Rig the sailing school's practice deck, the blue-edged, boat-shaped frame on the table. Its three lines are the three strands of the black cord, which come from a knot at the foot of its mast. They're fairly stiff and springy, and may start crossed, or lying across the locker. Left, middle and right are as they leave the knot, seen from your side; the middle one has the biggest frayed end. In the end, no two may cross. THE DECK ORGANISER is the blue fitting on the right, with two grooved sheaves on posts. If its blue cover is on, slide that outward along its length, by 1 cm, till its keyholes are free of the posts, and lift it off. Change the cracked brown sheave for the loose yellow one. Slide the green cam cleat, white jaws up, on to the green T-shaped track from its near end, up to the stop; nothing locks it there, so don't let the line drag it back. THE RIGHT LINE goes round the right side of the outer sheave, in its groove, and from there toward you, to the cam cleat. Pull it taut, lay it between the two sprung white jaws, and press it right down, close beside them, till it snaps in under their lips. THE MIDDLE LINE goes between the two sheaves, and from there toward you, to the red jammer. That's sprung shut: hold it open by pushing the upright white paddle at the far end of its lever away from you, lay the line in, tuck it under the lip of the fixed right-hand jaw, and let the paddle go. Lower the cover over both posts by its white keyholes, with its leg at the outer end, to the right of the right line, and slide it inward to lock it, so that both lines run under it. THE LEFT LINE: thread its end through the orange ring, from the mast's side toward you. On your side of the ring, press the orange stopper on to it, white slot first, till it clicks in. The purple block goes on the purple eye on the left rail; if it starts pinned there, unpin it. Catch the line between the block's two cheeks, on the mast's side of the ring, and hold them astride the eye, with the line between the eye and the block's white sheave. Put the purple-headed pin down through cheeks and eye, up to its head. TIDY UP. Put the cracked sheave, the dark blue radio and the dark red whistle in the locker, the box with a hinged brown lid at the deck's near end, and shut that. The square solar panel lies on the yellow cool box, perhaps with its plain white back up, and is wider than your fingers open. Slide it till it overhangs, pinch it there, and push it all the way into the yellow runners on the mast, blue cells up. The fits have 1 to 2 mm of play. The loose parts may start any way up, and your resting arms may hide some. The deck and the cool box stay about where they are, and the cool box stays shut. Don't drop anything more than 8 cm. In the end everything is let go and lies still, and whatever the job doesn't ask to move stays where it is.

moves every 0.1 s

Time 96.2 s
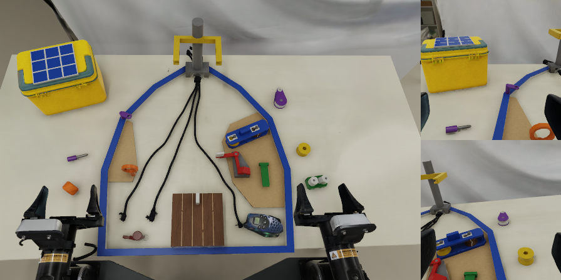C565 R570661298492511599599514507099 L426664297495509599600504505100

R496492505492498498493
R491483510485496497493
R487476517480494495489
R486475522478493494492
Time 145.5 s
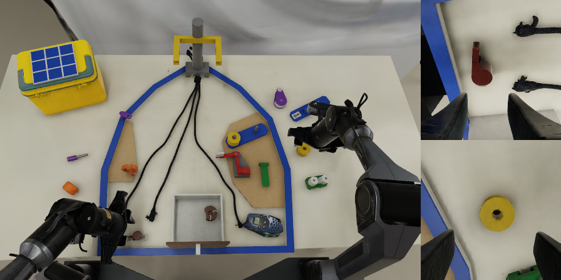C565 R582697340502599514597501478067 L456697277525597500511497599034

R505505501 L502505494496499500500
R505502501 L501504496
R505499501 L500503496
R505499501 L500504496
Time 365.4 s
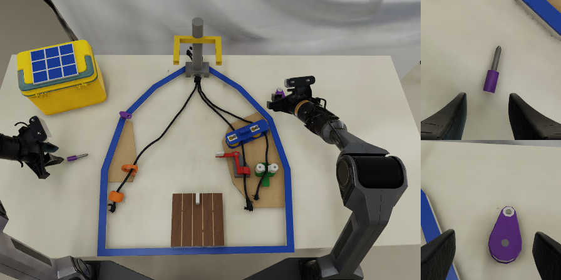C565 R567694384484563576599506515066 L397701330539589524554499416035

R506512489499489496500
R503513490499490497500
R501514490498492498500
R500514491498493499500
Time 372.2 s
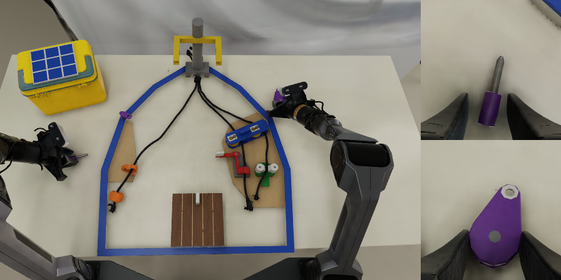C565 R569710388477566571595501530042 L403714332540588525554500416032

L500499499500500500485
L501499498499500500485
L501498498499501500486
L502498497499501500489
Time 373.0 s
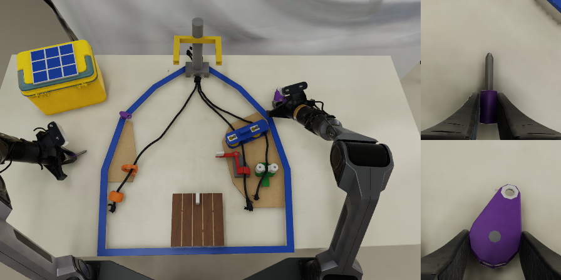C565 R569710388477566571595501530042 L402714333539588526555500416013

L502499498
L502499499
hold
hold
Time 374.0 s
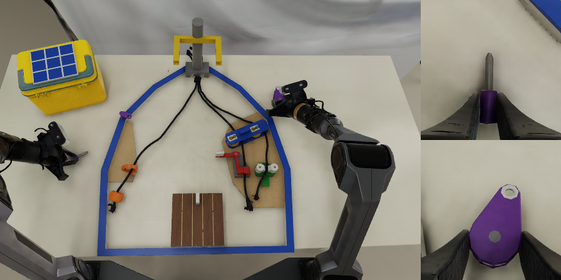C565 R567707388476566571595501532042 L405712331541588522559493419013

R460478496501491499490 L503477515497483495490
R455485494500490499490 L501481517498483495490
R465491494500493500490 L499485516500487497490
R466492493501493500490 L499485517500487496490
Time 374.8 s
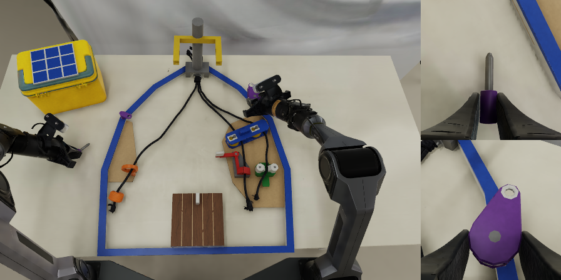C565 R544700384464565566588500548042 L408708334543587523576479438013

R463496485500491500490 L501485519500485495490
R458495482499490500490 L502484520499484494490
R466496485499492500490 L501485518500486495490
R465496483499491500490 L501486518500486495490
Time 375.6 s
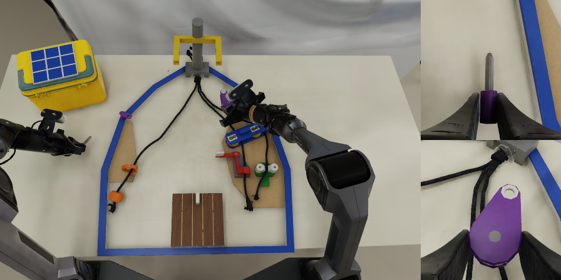C565 R521696375452565559577499564042 L411705338545586525586465463013

R466497477499491500490 L501486519500486494490
R461497474499489500490 L503486519499484493490
R468498479499491500490 L502487517500487495490
R468498477499491500490 L502488517500487495490
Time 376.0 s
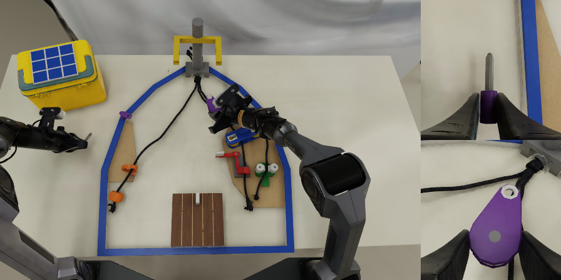C565 R510695369447565554570499571042 L413704340546584527588459476013

R468498475499491500490 L502487518499486494490
R463497471499490500490 L503486520498484493490
R471498475499492500490 L501487518500487494490
R471498474499491501490 L502488518499487494490
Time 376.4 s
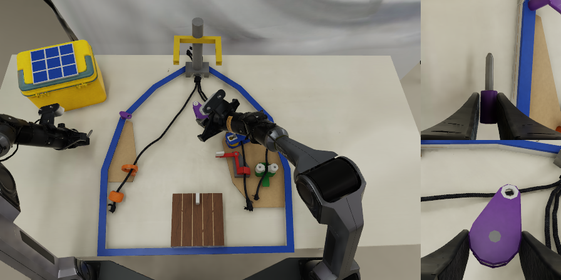C565 R501694362442565549564499577042 L415702342548583528588454489013

R471498471499491500490 L502488518499486494490
R466498467499489500490 L504487518497484493490
R473499473499491500490 L502488517499487494490
R473499471499491500490 L502488517499487494490
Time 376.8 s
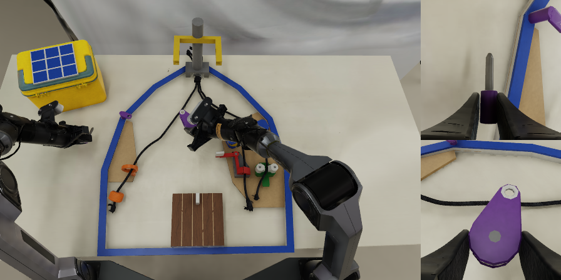C565 R492693354438565543556499583042 L416701344548583529586449501013

R473500469499491500490 L502488518499487493490
R469500464499490500490 L504488518498485492490
R475500471499491500490 L502488517499488494490
R476500470499491500490 L502488517498488494490
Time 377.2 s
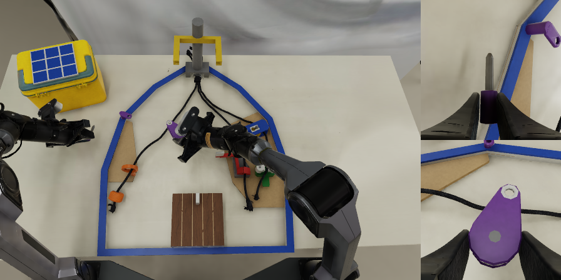C565 R484692346434566537548499588042 L418700346550581530582444514013

R476500468499491500490 L503488518498487493490
R473501462499489500490 L504488518497485492490
R479501468499491500490 L503489516499488493490
R480505467499491500490 L503488517498487493490
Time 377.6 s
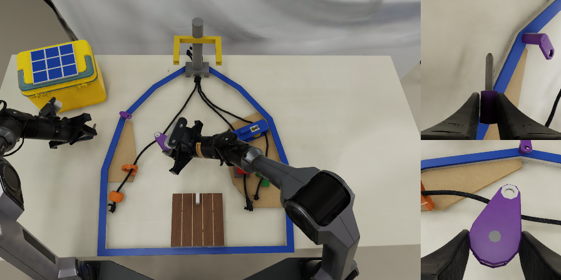C565 R477692336431566530539500592042 L420699347551580531576441527014

R479509466499491500490 L503487518498486493490
R476511461499490500490 L504487518496485491490
R482509471498492501490 L502488516499488493490
R491521483498496500490 L504487518497486492490
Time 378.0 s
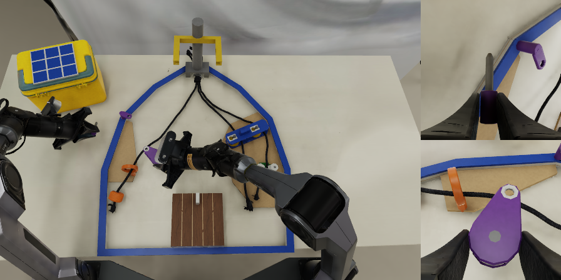C565 R470694326428565523530499596042 L422698349553578532567438540014

R499534493 L506486519495483490490
R502532495 L508485521492480488490
R502522495 L509484521492478487490
R500510494 L510483521491478486490
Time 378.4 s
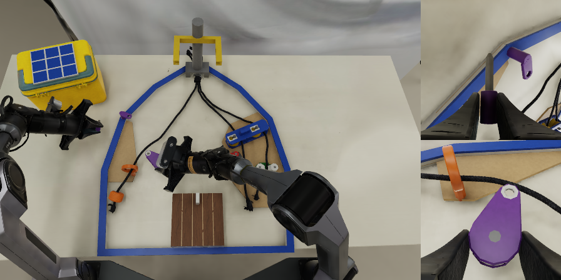C565 R471701326429566523530499595042 L425697352555577532553437557014

R499506494 L510483521491478486490
R499506494 L509483521491479486490
R499506494 L510483520490479486490
R500506495 L510483520490479486490
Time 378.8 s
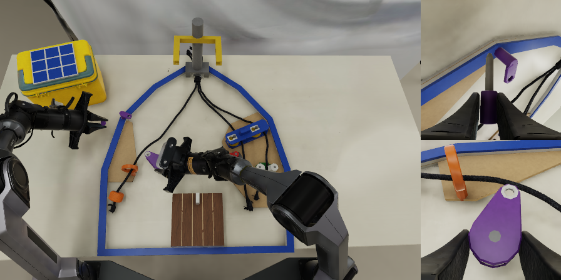C565 R470701325428566523530500595042 L429694355559573534528442576014

R500504496 L510483520490479485490
R500502498 L510482520490480485490
L510482520490480485490
L511482519489481485490
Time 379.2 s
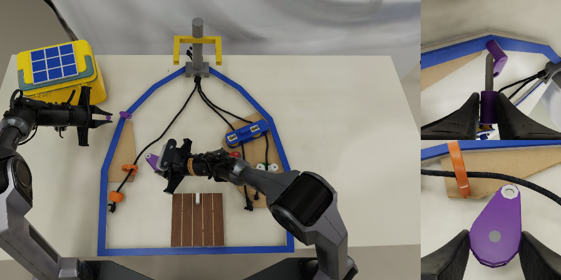C565 R470702325428566522529500596041 L433692358562570535507450587014

L511482519489481485490
L511482518488481485490
L511482518488481484490
L511482518488481484490
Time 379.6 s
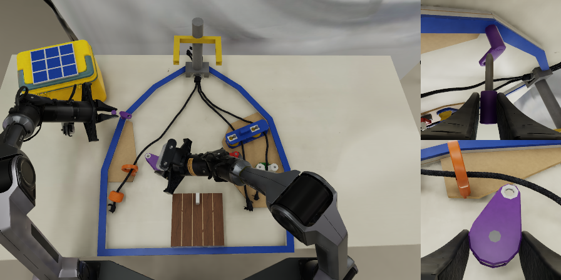C565 R470702325428566522529500596041 L437690361565567536484466593014

L511482518489481484490
L507484516493486489490
L506484516494488490490
L505485516495489490490
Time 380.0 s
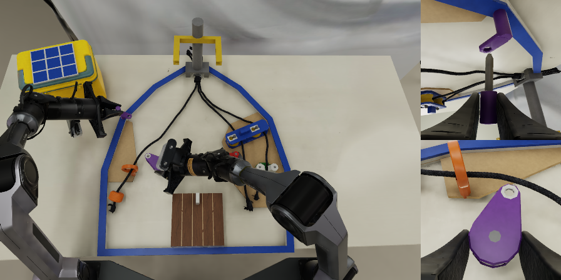C565 R470702325428566522529500596041 L440688363568564537466483592014

L505485516494488490490
L504486514496491492490
L504487513496491492490
L504489514496490491490
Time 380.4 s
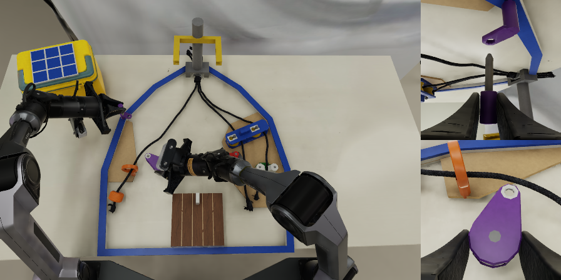C565 R470702325428566522529500596041 L442687364569562537458492591014

L506490514494489489490
L504491514496490491490
L502490513499493494490
L499490512501495497490
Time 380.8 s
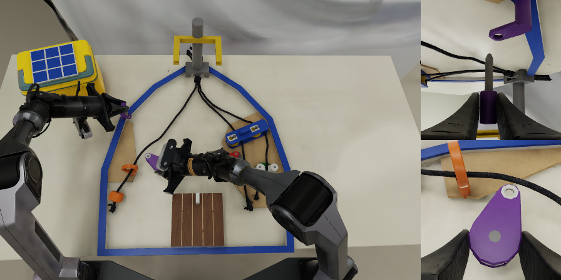C565 R470702325428566522529500596041 L444687365571560538451503587014

L498490511502496498490
L497490511503497498490
L497490511504497498490
L497492510503497499490
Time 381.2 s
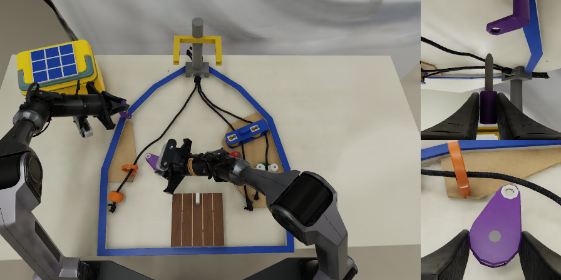C565 R470702325428566522529500596041 L444686366571559539450503587014

L497495507502498499490
L497497504
L498499502
hold
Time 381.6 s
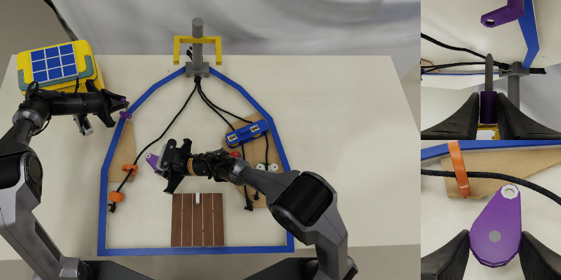C565 R470702325428566522529500596041 L444684367571557541449502586014

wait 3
R496500504
R491500509
R486499512
R483498514
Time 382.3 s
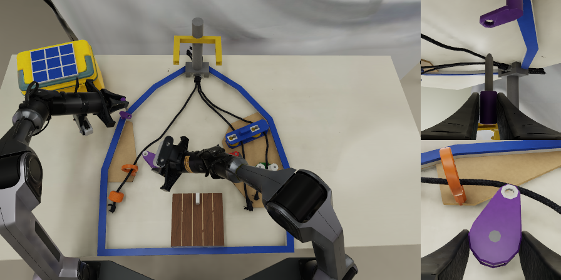C565 R468702326428566521530501595041 L444684368571557541449502586014

R482498514
R482498514
R483498515
R483498516
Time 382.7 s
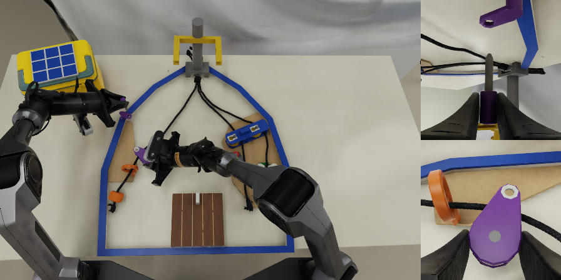C565 R461702330427566520528502596041 L444684368571557541449502586014

R490499515502502501490
R497500514504503503490
R501500514506503504490
R503499515506505505490
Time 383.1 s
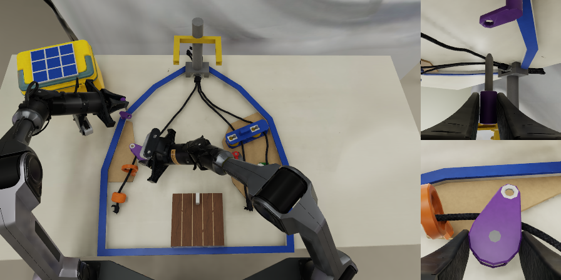C565 R458702332425563521528501596041 L444684368571557541449502586014

R506500516507506504490
R507501516507507503490
R508501517507508501490
R508502516507509500490
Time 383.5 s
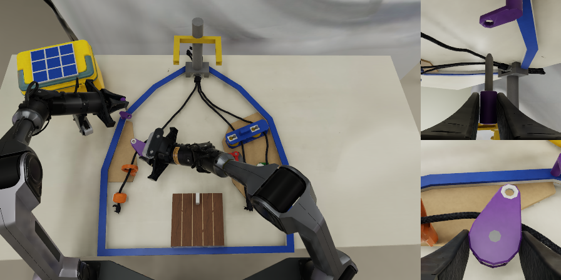C565 R458702336423557529533496594041 L444684368571557541449502586014

R507502514507509499490
R506502512506509498490
R505502510505509496490
R505502510505509494490
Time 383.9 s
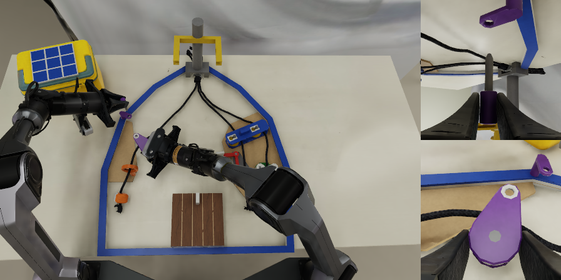C565 R460703340427556541542488590041 L444684368571557541449502586014

R505501510504509492490
R505500510503508491490
R505497511501507488490
R505496512499506487490
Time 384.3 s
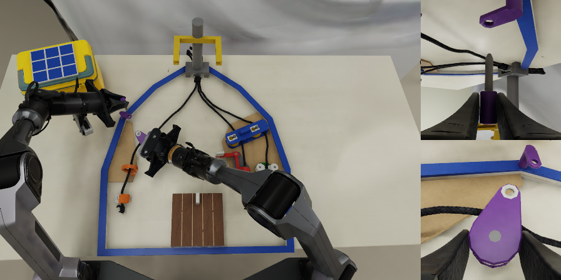C565 R460703342437561548547481586041 L444684368571557541449502586014

R505496512495503485490
R506496512492501484490
R506497510488495485490
R507497509484491488490
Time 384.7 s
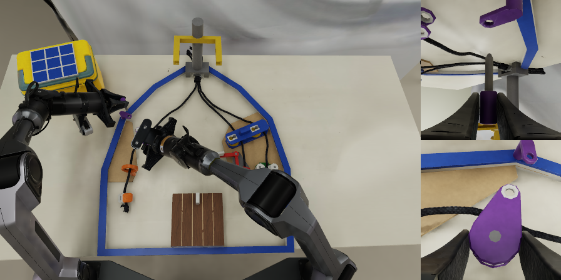C565 R460702345448574542543480588041 L444684368571557541449502586014

R509497511484488494490
R510498513485486499490
R509499512488486505490
R507499511490486509490
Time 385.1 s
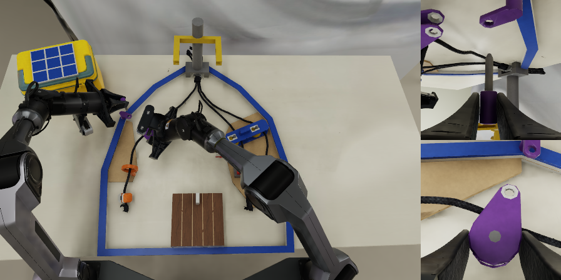C565 R462702350444580523530494595041 L444684368571557541449502586014

R504498510494489512490
R503497509497491514490
R502496509500493515490
R502497509502496515490
